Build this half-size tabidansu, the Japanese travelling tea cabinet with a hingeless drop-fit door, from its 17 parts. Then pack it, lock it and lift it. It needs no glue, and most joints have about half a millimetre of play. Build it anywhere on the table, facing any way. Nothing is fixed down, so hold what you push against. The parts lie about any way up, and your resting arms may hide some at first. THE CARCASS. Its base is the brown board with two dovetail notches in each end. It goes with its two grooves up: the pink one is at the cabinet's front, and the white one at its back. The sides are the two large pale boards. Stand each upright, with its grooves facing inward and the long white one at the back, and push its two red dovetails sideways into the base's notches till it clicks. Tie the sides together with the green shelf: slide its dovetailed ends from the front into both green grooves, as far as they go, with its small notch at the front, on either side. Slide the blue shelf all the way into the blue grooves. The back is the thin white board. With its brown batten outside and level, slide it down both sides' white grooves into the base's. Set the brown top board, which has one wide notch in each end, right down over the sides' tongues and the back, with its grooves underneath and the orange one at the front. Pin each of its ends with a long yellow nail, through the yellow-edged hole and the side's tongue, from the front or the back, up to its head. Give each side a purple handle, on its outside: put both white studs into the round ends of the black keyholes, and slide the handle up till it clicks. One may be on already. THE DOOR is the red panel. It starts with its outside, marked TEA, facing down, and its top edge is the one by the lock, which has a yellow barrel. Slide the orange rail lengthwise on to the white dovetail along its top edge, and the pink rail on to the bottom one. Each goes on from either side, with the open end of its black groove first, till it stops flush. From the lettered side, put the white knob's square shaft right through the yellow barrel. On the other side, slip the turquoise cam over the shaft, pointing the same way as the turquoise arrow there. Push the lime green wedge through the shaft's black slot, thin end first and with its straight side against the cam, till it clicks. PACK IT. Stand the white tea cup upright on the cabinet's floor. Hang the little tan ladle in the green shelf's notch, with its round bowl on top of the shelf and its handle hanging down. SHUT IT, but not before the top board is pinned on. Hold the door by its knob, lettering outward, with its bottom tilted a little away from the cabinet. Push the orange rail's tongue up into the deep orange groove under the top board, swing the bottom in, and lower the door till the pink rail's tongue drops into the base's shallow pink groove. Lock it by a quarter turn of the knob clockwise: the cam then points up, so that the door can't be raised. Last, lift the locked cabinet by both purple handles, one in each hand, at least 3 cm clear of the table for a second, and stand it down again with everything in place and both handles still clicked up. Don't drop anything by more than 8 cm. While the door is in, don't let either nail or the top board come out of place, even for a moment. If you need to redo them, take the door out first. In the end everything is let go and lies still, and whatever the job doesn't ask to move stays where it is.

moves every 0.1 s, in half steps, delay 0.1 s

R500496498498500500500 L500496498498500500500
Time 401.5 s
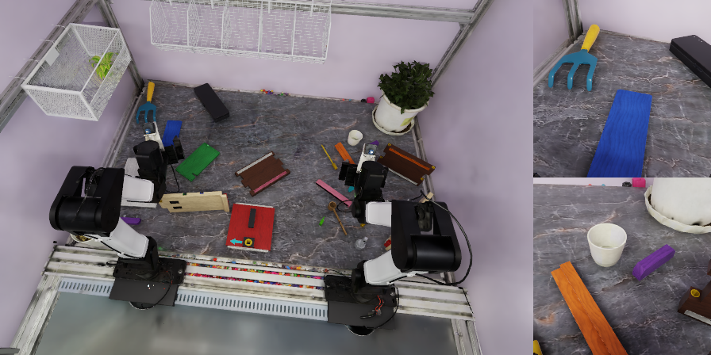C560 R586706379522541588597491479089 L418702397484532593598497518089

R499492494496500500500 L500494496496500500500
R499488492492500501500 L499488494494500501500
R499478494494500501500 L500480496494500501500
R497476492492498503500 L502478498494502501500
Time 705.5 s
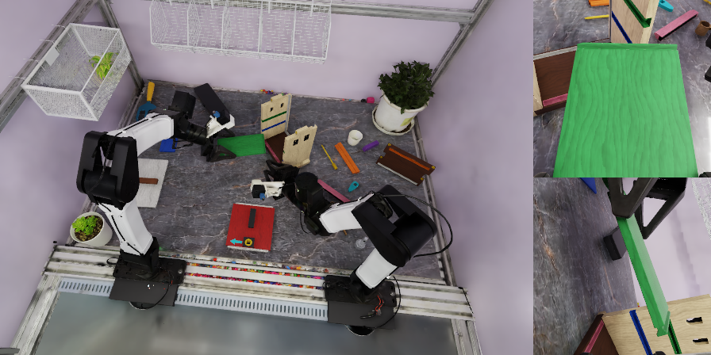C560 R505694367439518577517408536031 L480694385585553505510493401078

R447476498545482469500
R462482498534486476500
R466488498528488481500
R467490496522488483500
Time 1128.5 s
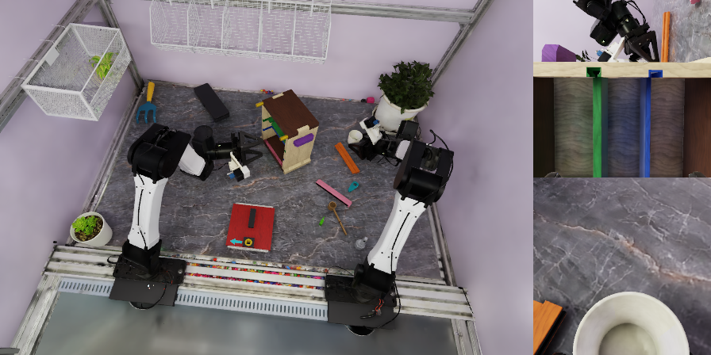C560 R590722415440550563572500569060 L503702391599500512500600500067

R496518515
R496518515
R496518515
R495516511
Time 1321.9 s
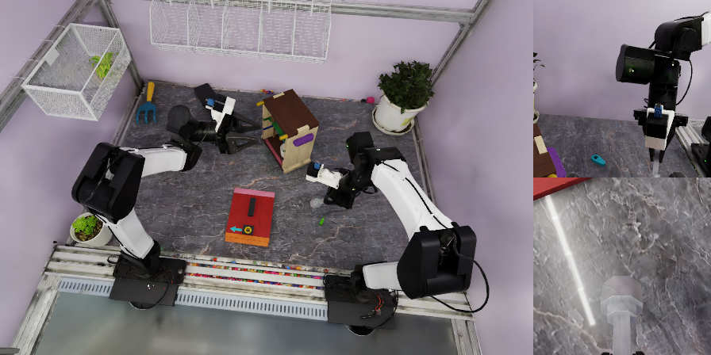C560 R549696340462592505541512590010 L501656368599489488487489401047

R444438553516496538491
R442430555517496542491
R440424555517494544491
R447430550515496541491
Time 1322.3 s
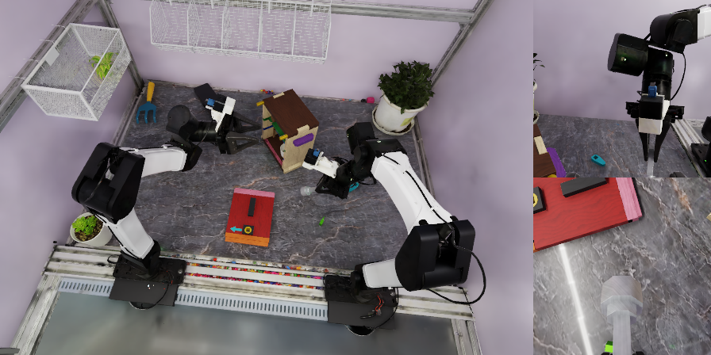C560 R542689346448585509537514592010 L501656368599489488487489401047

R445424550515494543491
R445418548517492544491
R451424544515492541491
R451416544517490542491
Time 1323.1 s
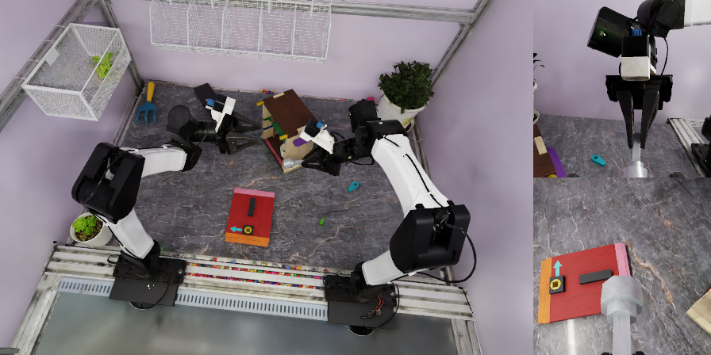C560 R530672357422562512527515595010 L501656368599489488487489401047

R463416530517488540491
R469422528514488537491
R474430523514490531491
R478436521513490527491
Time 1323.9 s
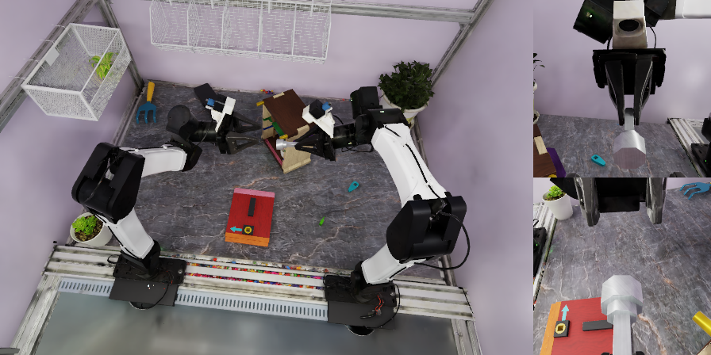C560 R525659362410543510517513598010 L501656368599489488487489401047

R490456517510494517491
R490456515510494515491
R491462511508496513491
R493468509507496511491
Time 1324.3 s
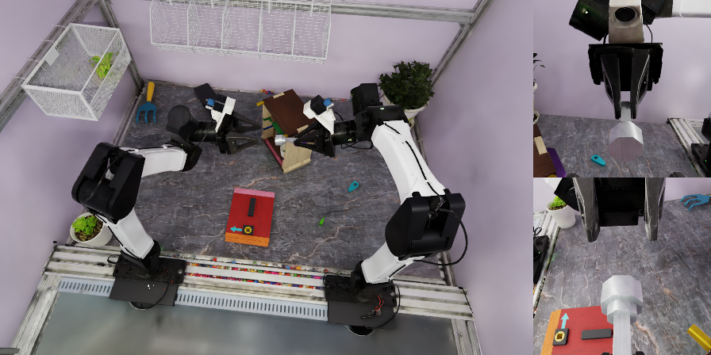C560 R524657364409540509515513598010 L501656368599489488487489401047

R495474507505496509491
R495476507505496509491
R495476507505498509491
R494476505505498509491
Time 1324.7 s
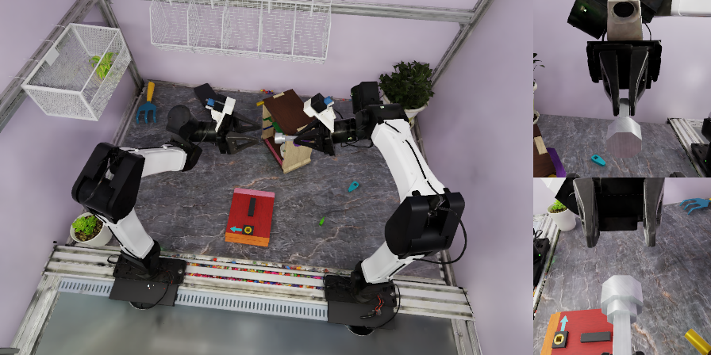C560 R524656364408538509515513598010 L501656368599489488487489401047

R494478505507498507491
R496482504505498506491
R498490504
hold
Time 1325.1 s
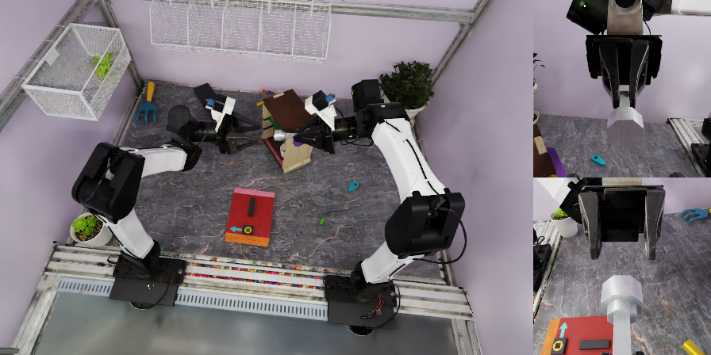C560 R523653364407535509513511599010 L501656368599489488487489401047

R500504502
R500506502
R500504500
hold
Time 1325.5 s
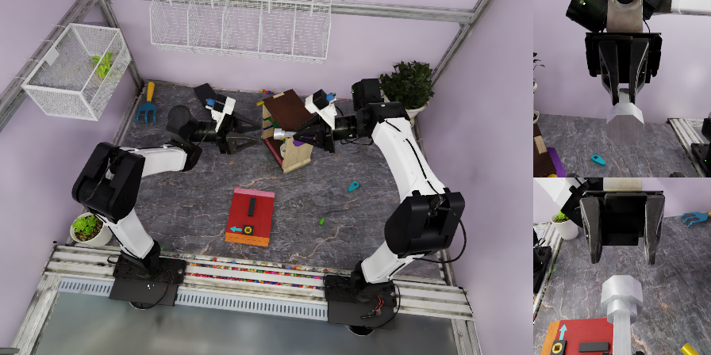C560 R523653365406534508513511599010 L501656368599489488487489401047

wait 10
L502502504508498501500
L505506508516496500500
L505504508528496499500
L507500505538496496500
L506494503548494495500
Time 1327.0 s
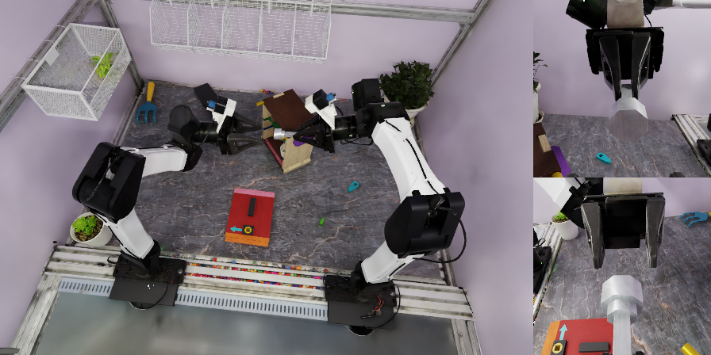C560 R523653365406534508513511599010 L501657368599490489488495401047

L508490501556494494500
L508488501560494493500
L508486501562494493500
L506484499563494491500
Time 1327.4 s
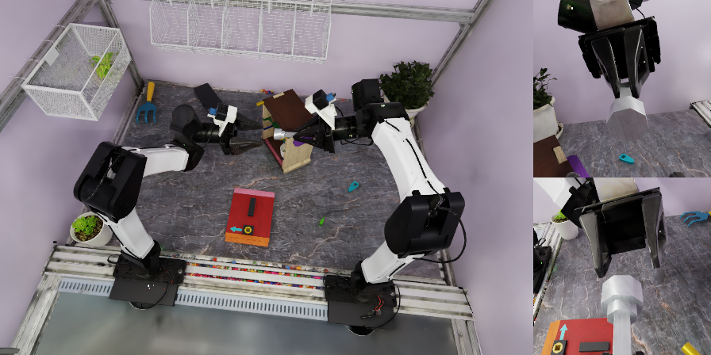C560 R523653365406534508513511599010 L502658369599491489491517402047

L506486499563494491500
L506484499563494491500
L508484499566494493500
L508484499566494493500
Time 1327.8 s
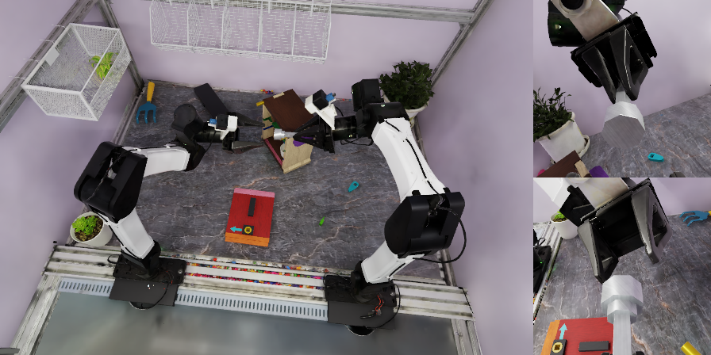C560 R523653365407535509513511599010 L504657368599490489494543410047

L508486499564492493500
L506486497563492491500
L506484497563494491500
L506482497563494491500
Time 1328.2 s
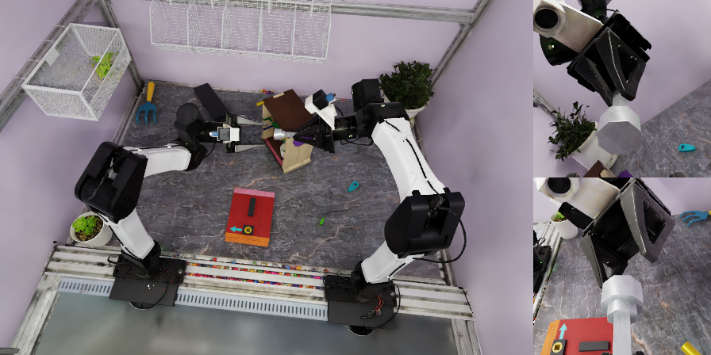C560 R523653365407535509513511599010 L505657368599491489498566425047

L506482497563494491500
L508482497564494493500
L508484497564494493500
L506484497564494493500
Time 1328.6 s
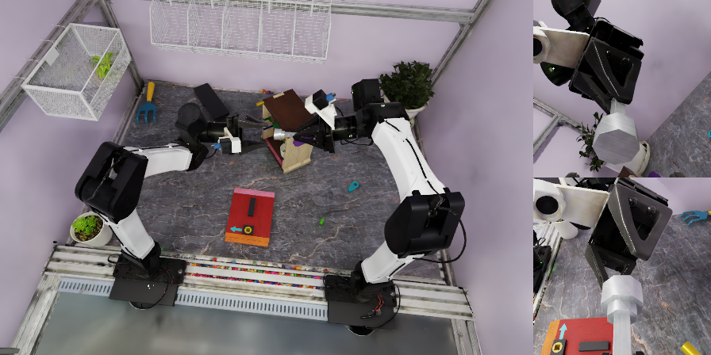C560 R523653365407535509513511599010 L506657368599491488502585447047

L506482495561494491500
L504482496557494492500
L504480496553494492500
L510480497544496493500
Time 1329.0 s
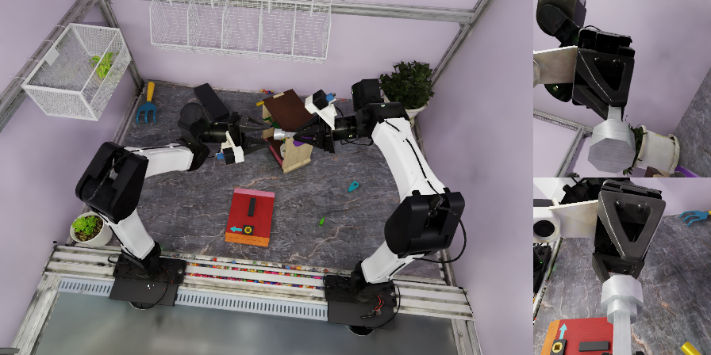C560 R523653365407535509513511599010 L507657368599491488505595470047

L514480496534496494500
L522478496522498496500
L522482496514498498500
L522484498508498499500
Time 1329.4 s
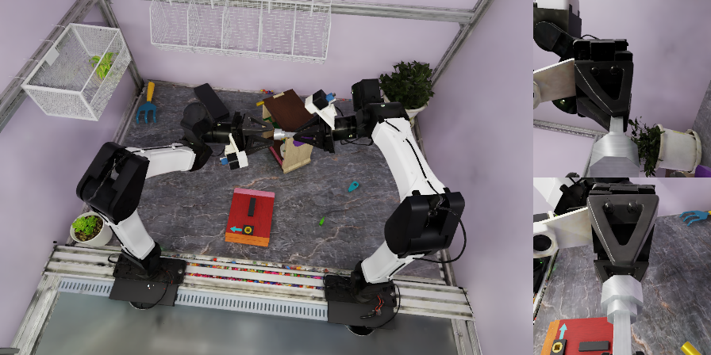C560 R523653365407535509513511599010 L510656367599491488508599485047

L512490501
L512490503
L512490503
L516488502
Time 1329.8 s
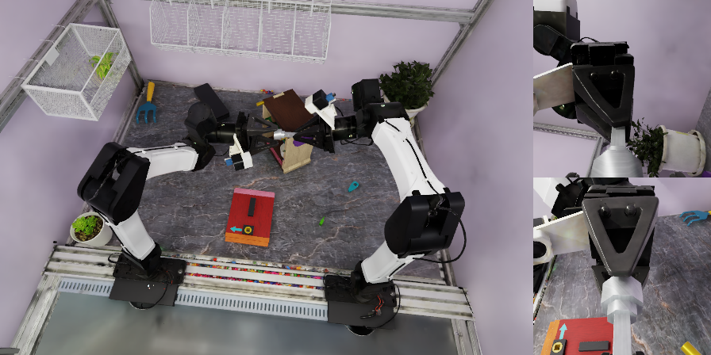C560 R523653365407535509513511599010 L513655366599491488508599486047

L518490500
L512494503
L506498503
L503498506
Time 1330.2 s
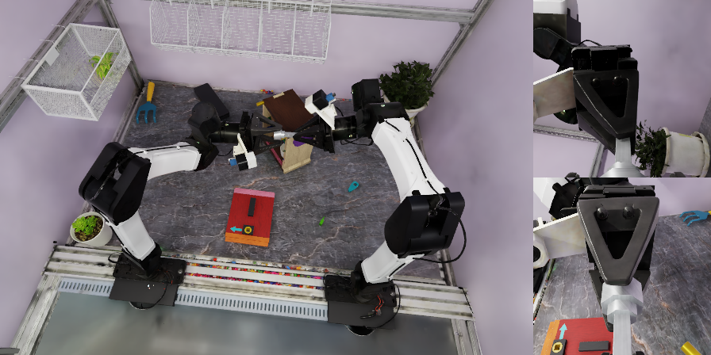C560 R523653365407535509513511599010 L515654366599491488508599487047

L500496504
L500494504
L500494502
L500494502
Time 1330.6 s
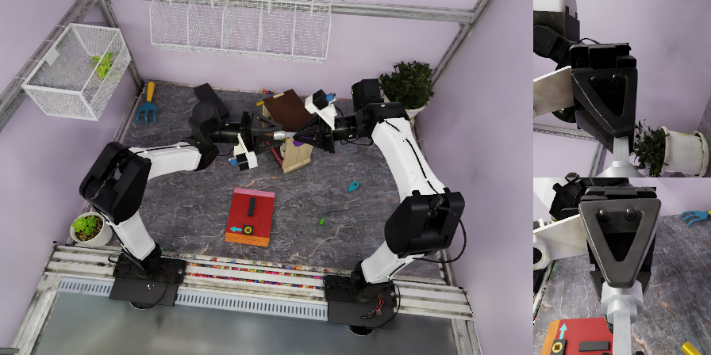C560 R523653365407535509513511599010 L515654366599491489508599487047

hold
L500498500502500500460
L500500500500500500460
L500500500500500500473
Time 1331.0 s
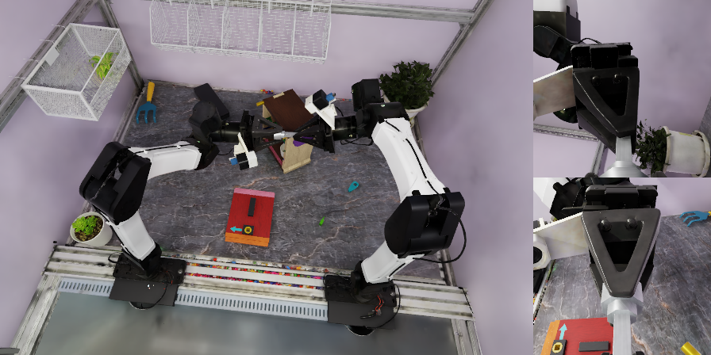C560 R523653365407535509513511599010 L515654366599491489508599487028

L498498500500500500473
L500498500500500500473
L500498500
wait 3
R500500500500500500530
R500500500500500500530
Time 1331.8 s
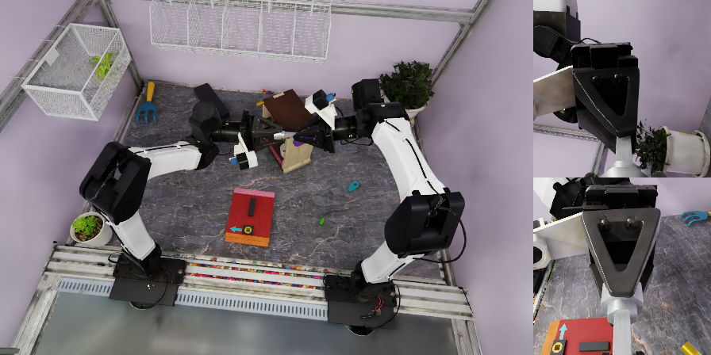C560 R523653365407535509513511599013 L515654366599491489508599487028

R500500500500500500523
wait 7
R510498497
R517496492
R523494489500498500500
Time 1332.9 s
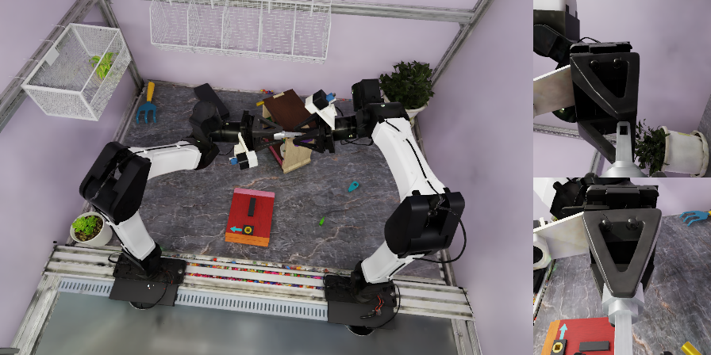C560 R524653365407535509513511599039 L515654367599491489507599487028

R527490487
R527492487504494498500
R529498489503494494500
R539514473503492488500
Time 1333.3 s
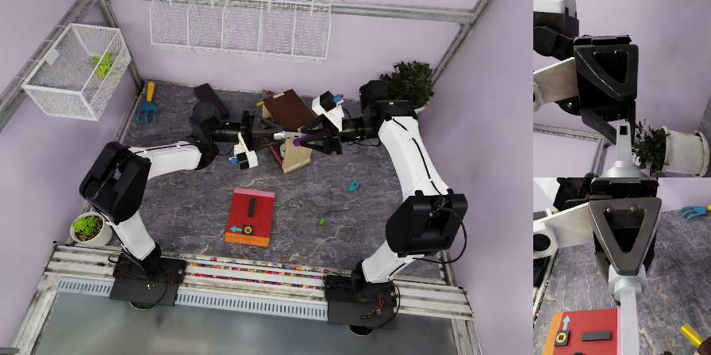C560 R528652363407536509514511599039 L515654367599491489507599487028

R549528456504490481500
R549544438507484473500 L494498497490502501490
R542552427511480469500 L489498495480502502490
R527544435509480475500 L489498495478502502490
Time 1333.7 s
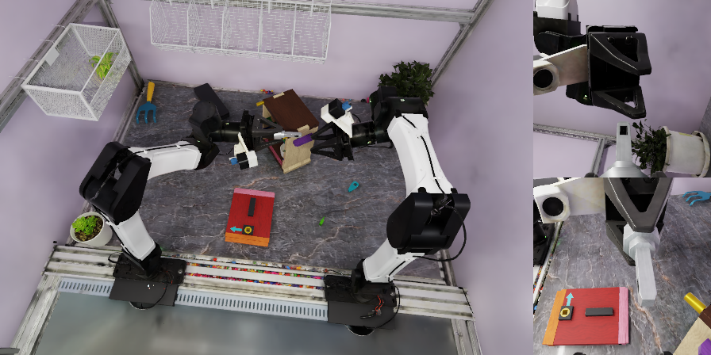C560 R535656358410544507511507599039 L515654367599491489508599486028

R520546431517476472500 L487498487470504505490
R518548432525474469500 L480496484460506506490
R514540444519478474500 L480498484466506506490
R513544450523476471500 L474500485458506507490
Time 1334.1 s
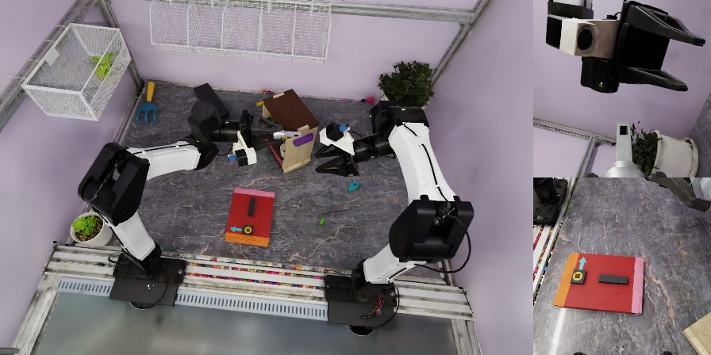C560 R538664349416555501502500600039 L515652366599490489507597475028

R507550453524474467500 L470502483453506507490
R502564443524470463500 L464498480445506508490
R500562444528468461500 L461488478442506506490
R499560452528468463500 L461484476442506506490
